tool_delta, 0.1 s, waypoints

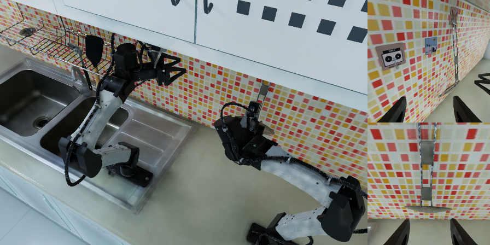R 231 693 632, 46 22 86, 88 -1 -47, 51. L -13 574 780, 96 1 28, 28 -2 -96, 61. Camera 994, 0 74 67, 100 0 0

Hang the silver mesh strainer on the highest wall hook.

done
